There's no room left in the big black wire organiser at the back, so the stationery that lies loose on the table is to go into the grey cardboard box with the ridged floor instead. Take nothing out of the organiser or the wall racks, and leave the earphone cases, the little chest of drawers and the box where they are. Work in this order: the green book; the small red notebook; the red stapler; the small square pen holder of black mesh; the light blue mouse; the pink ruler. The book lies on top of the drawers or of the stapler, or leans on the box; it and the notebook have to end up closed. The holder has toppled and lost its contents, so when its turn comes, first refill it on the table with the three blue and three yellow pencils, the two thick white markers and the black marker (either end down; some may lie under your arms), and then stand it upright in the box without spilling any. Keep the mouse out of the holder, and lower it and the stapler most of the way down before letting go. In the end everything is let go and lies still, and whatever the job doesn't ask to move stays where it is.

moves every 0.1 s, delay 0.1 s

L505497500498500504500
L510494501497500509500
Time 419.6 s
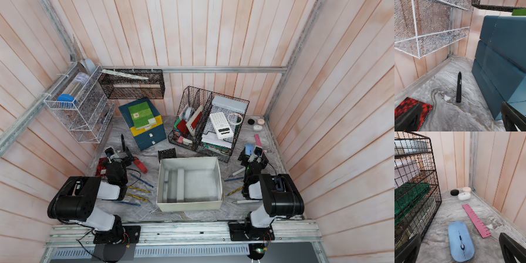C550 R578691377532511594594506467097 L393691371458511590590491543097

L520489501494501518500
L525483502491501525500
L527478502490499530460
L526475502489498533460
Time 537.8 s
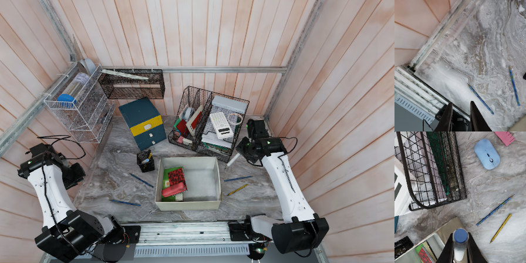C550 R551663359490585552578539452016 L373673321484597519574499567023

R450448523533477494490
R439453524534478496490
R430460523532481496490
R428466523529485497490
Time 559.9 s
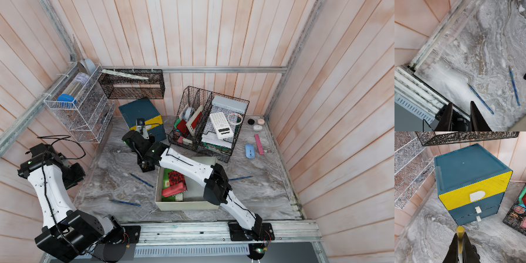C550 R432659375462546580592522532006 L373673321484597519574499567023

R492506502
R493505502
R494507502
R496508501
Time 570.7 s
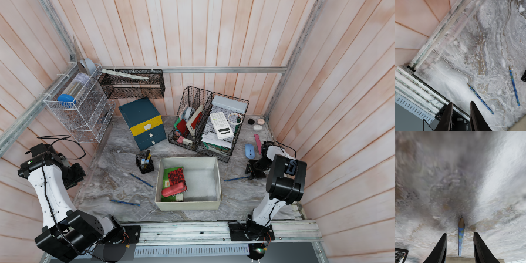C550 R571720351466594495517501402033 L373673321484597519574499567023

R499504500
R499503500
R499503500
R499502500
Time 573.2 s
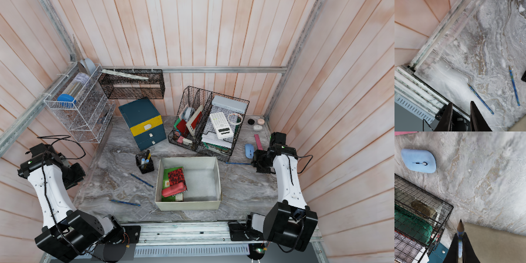C550 R568682352481590540489539409006 L373673321484597519574499567023

R480448516533513487495
R470455521534507485495
R465458526535504483495
R460461529534500482495
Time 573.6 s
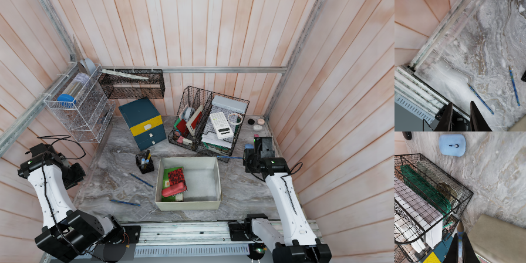C550 R552672354489577562499563422006 L373673321484597519574499567023

R458460530534498481495
R459459530533496482495
R459461530532495482495
R461463528529494483495
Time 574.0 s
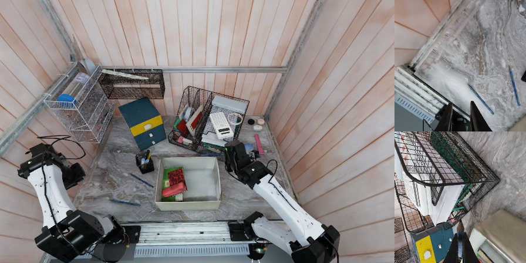C550 R535668358490564576520576438006 L373673321484597519574499567023

R460462525528492483495
R458461523526490483495
R455460521525489483495
R449457520525486483495
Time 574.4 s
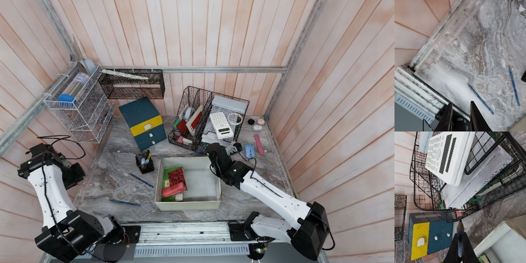C550 R516667364487551585546579460006 L373673321484597519574499567023

R443450520525484483495
R437443519526482483495
R433441518525481483495
R430443515524480482495
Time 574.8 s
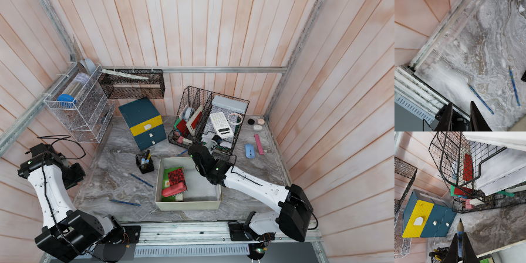C550 R494662367475541588569571486006 L373673321484597519574499567023

R429446512523479482495
R426448508522478482495
R422451504521476482495
R419454500520475483495
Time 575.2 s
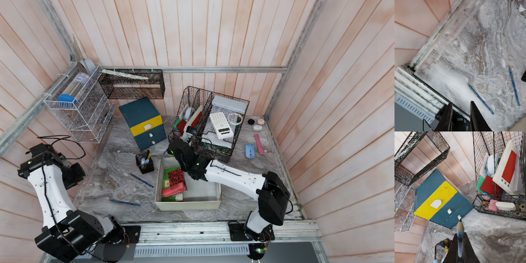C550 R469655369462535586582555514006 L373673321484597519574499567023

R419458497519474484495
R420466495518474484495
R420474493518474483495
R433490493517476482495
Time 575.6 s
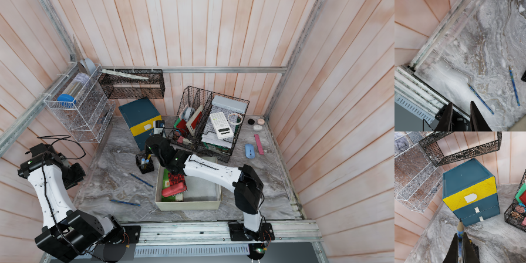C550 R441650367444531577582537544006 L373673321484597519574499567023

R445504494517479481495
R469511498514485484495
R483508502513490489495
R494494503510494496495
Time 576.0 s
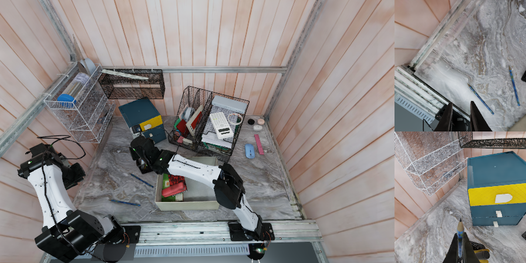C550 R427658365437536569577518561006 L373673321484597519574499567023

R498482504508497501495
R499479505507499504495
R499478506506500505495
R500478506506501505495
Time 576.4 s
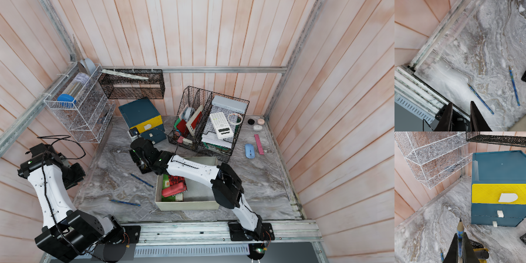C550 R426661364436538567575511565006 L373673321484597519574499567023

R500479506505501505495
R500480506504501505495
R501483505503501504495
R501486503503501503495
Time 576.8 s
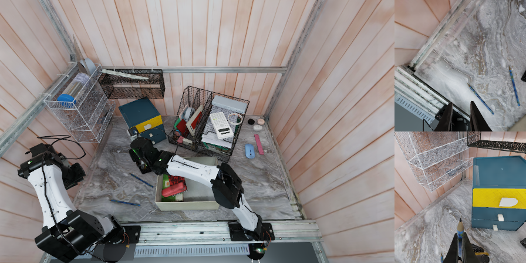C550 R426659365435534568575511566006 L373673321484597519574499567023

R501488502502501502495
R502490502
R502492501
R502494501
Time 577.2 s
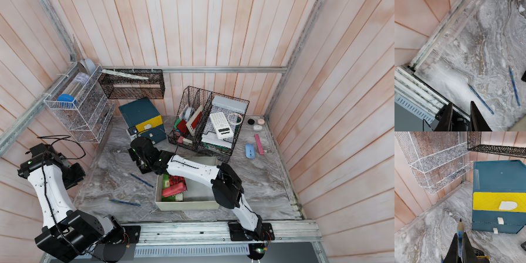C550 R425657365435532569575511566006 L373673321484597519574499567023

R502496501
R502496500
R502497500
R501498500
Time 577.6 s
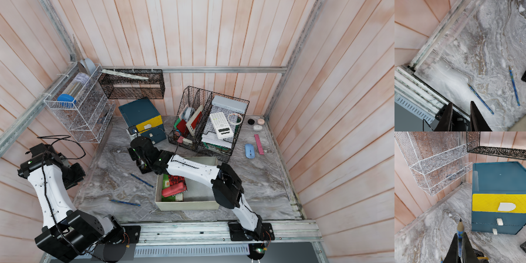C550 R425656365435532569575511565006 L373673321484597519574499567023

R501498500
R501498500
R501498500
hold
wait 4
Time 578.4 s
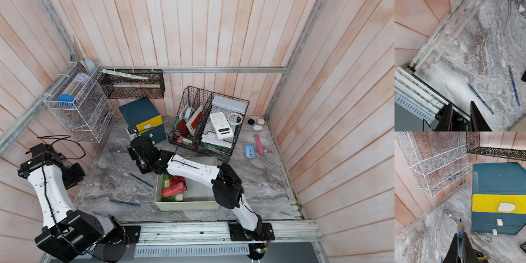C550 R425656365435532569575511565006 L373673321484597519574499567023

hold
hold
hold
R501508501500500501509
R501516503
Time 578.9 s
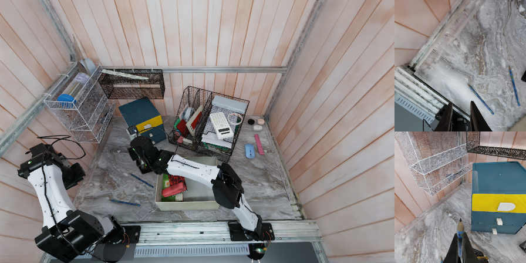C550 R425656365435532569575511565006 L373673321484597519574499567023

R499529502
R497540501
R494545499
R492546499
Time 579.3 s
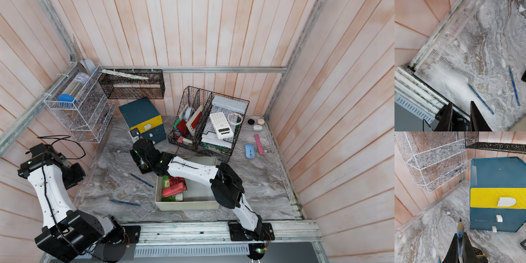C550 R426663366436532569575511565006 L373673321484597519574499567023

R491546499
R490549499
R490554499
R491558499498499497500
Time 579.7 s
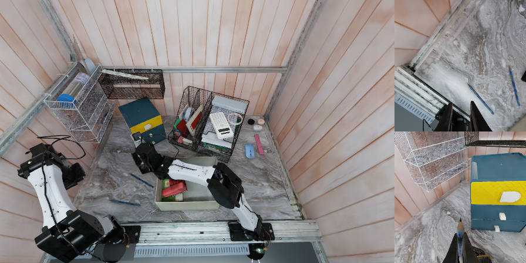C550 R426668366435529570575513565006 L373673321484597519574499567023

R492556498498499497500
R493552498498499497500
R494543497498499497500
R495537497498499497500
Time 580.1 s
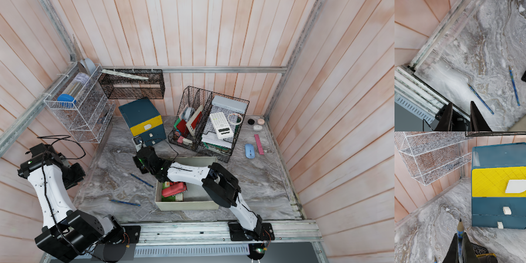C550 R425675366435529570575513565006 L373673321484597519574499567023

R496534497498499497514
R496534497498500497514
R496536497498499496508
R497537497497499495500
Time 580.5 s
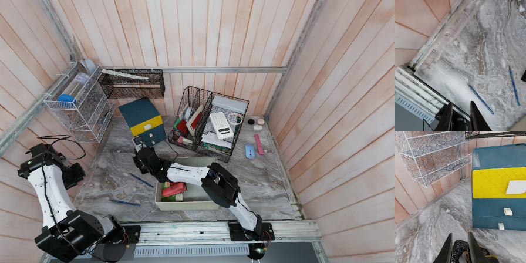C550 R424674367434527570575513565020 L373673321484597519574499567023

R498535497497500495500
R498523497498500497500
R498507497
R498496498
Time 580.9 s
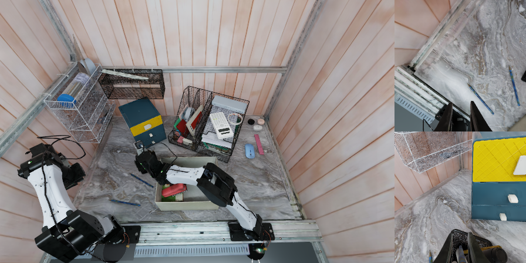C550 R424685366436533569576511565020 L373673321484597519574499567023

R498494498
R500495499
R500496500
R501496500
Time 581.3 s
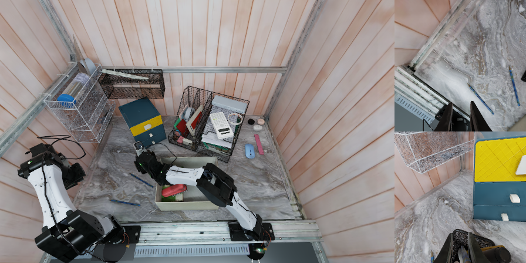C550 R424684366435532569575512565020 L373673321484597519574499567023

R501497500
R501497500
R500497500
R500497500
R500497500
R500497500
R500497500
R500497500
R500497500
R500497500
R500497500
R500497500
R500498500
R500498500
R500498500
R500498500
R500498500
R500498500
R500498500
R505490496
R510483491
R517472485
R522466482
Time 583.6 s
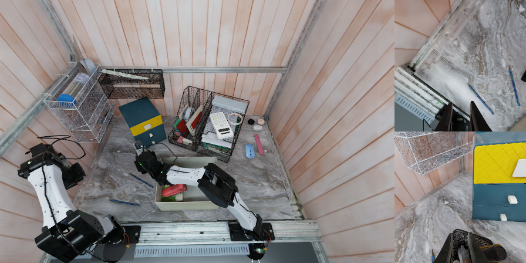C550 R426680364435531569575512565020 L373673321484597519574499567023

R538466482494502500500 L512504498499495498500
R552470484489504499500 L524509495499490496500
R569482490482506499500 L547518489497481492512
R578492495476508499500 L564524483496473490512
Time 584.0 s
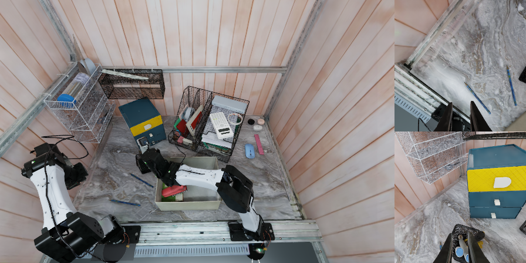C550 R439663357435532569576518563020 L379676322485597518571497570028

R585507501472510498540 L573528478494466488507
R587517503469510496540 L572531474493461488500
R586526499468510494540 L567536473491457489500
R585528496467510493526 L565540473490455490500
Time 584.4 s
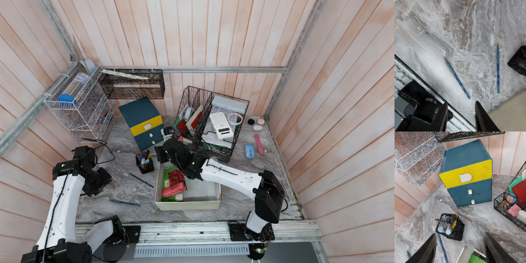C550 R466656360442546568582534547068 L405685317495599511555493583034

R585530493468510492516 L553543476491457492500
R585531491468510491500 L543543482493460494500
R586531488470510489500 L528537490497467496500
R585529486471509488500 L519530496499476497500
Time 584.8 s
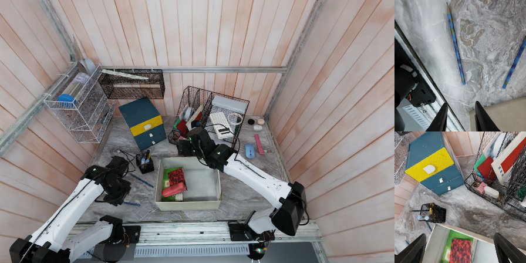C550 R494658362455565561589539524084 L421698310499600500528500596034

R584525484474508488500 L510518500500484497500
R584520484476507488500 L505510500499490498500
R583519483479504487500 L503504499499494499500
R582520482481501487500 L502504496498497500500
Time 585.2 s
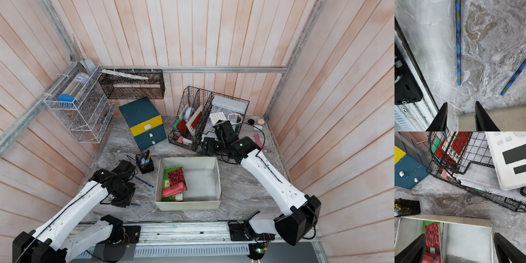C550 R523662362471580552595533502084 L423702312501600503515497599034

R580525484483498487500 L500503494497498500500
R578528486485496487500 L500504493497499500500
R572534494487494487500 L499503493497499500500
R568541500488492488500 L499502494
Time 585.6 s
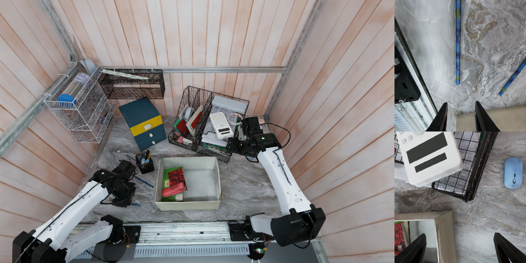C550 R552666361487588545598519491084 L423703311501600502514498599034

R559551516488492489500 L500501496
R552558530488493490500 L499501497
R542558547491494492500 L499500497
R539556556495496492500 L499500497
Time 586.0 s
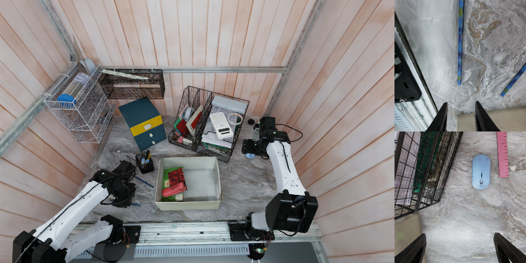C550 R570681368495594534599509491084 L424703311502600501513498599034

R534547559499498493500 L499500498
R531538560502500493500
R524527549503501494500
R519523537502501495500
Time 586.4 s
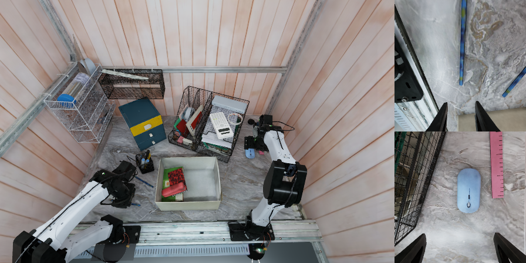C550 R579694386501594533600502491084 L423703311501600501513499599034

R513517520
R510513510
R507510504
R506511502
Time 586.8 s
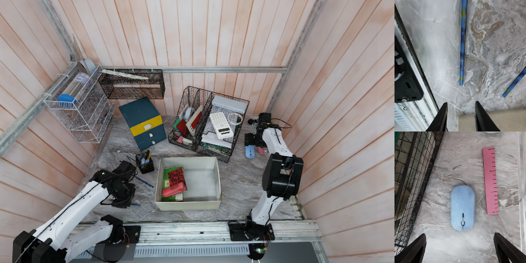C550 R581695390504593536599499490084 L423703310501600500513499599034

R505512501497499501500
R505512500496499501500
R503511500497499501500
R501507499
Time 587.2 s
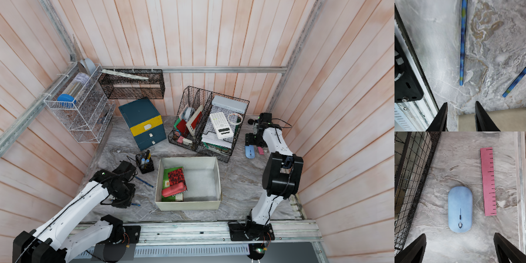C550 R582697391505594534599499490084 L423703310501600500513499599034

R499503499
R499501499
R499501499
R499501499
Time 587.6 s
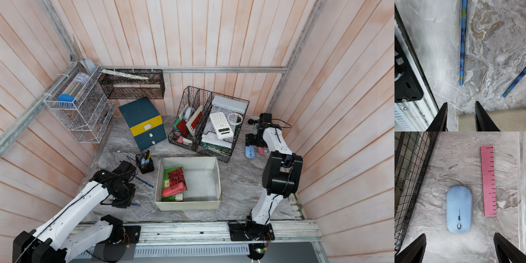C550 R582698391504594533600499491084 L423703310501600500513499599034

R499501499
R499501499
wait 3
L497501501500500505500
L494502502501500510500
L488510504503500519500
L481518506505499526500
L480528508506498522500
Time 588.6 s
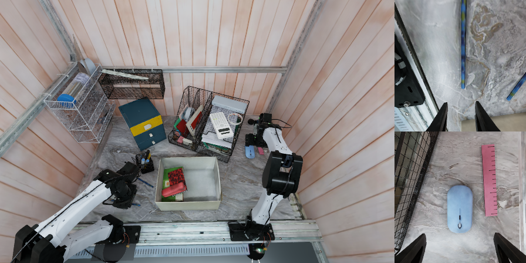C550 R582698391504594533600499491084 L422706309488599499518503598034

L483533512508496514500
L488530515509496507500
L494526516509497503500
L497519517509497501500
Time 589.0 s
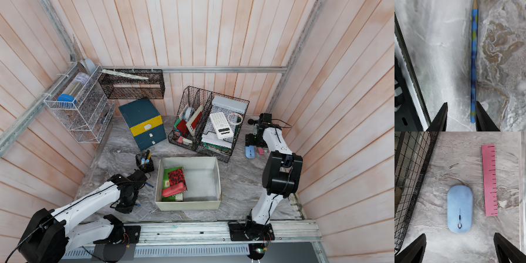C550 R582698391504594533600499491084 L418716308476597498517507598034

L499515515508498501500
L499507514507498500500
L499503512506498501500
L499502511505498501500
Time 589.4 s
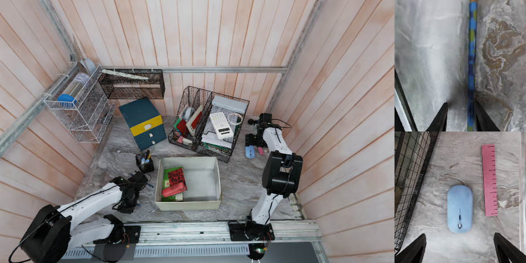C550 R582698391504594533600499491084 L417720309476597500516504599034

L499502511505498501500
L499502511505498501500
L499501511506498501500
L499501512506498500500
L499501511506498501500
L499501508504499501466
L500501505502499500466
L501500504502500500485
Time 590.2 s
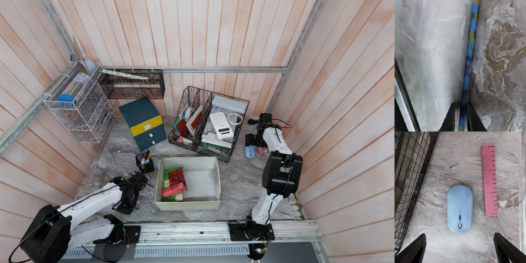C550 R582698391504594533600499491084 L417720308475597498516506598011

L500500500500500500504
hold
hold
hold
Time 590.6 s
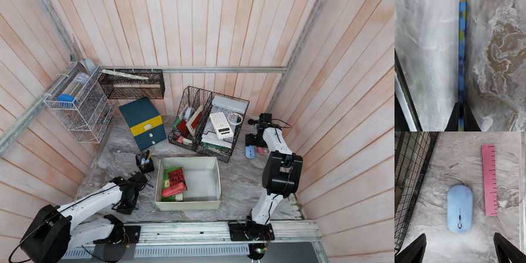C550 R582698391504594533600499491084 L417720308475597498516506598008

hold
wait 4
L500500500500500500493
L500500500500500500493
L500500500500500500495
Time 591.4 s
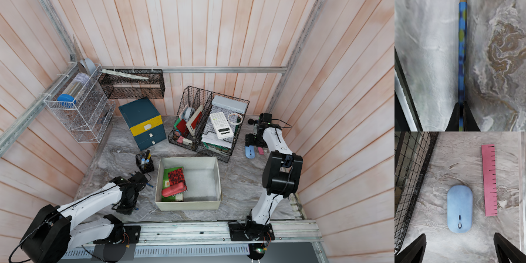C550 R582698391504594533600499491084 L417720308475597498516507598006

L500500500500500500495
L500500500500500500495
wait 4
L500490500
L500479500
L502460507501499496495
L504445516503499493495
L505437525504498485495
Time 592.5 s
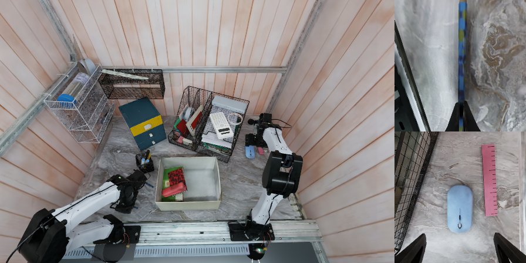C550 R582698391504594533600499491084 L418711311479598500515503599006

L505435527505499479495
L506441527505500475495
L510446527507503472495
L513453528508504470495
